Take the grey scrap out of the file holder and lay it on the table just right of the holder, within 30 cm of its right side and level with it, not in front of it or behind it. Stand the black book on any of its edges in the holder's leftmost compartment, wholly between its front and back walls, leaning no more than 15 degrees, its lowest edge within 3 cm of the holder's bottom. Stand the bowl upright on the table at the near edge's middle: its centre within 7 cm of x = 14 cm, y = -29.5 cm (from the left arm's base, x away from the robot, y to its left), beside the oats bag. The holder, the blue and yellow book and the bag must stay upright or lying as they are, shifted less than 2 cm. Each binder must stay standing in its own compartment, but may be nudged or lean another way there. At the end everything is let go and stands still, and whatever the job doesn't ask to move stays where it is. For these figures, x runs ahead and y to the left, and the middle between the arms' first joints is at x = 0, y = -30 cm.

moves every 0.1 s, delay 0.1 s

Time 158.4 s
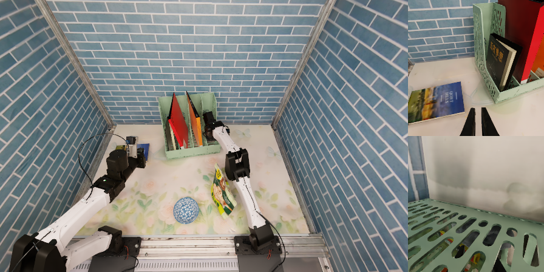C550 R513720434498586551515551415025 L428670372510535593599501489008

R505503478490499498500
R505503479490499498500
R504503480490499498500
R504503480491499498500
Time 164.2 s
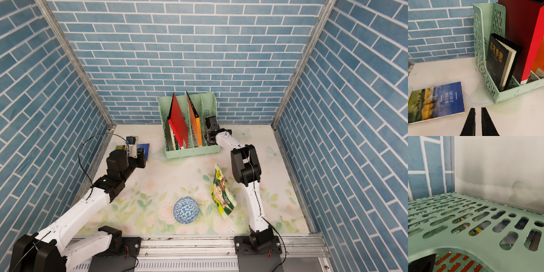C550 R513711431495573568514568428091 L428670372510535593599501489008

R504504494492502497500
R505508492489503495500
R506512491488503495500
R507515489488504495500
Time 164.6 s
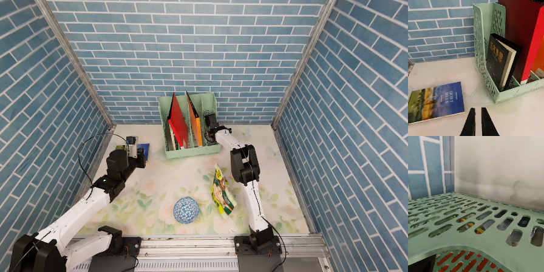C550 R513710431497576565515565425091 L428670372510535593599501489008

R507517488490504495500
R507517489493504496500
R506515491495503497500
R505513494497503498500
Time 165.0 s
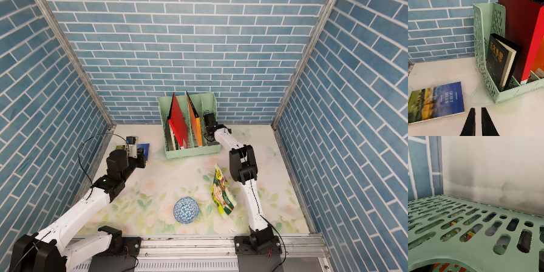C550 R514714430499580560516559421091 L428670372510535593599501489008

R504514495497503498500
R504516496498503498500
R504516497498503498500
R504513499500503498500
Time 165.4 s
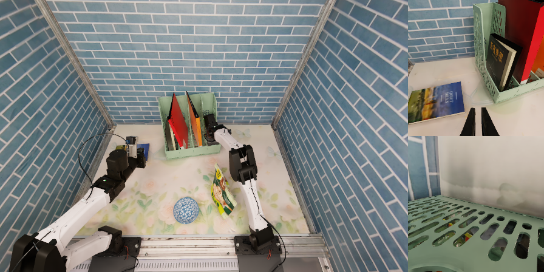C550 R514715430499581559516558420091 L428670372510535593599501489008

R503510499500503498500
R504508498500503498500
R504507497499503498500
R504507497499503498500
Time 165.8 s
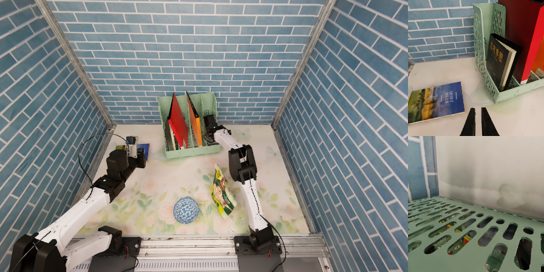C550 R514716430499580559516559421091 L428670372510535593599501489008

R504507496499503498500
R503507496499502498500
R502506497
R502505497
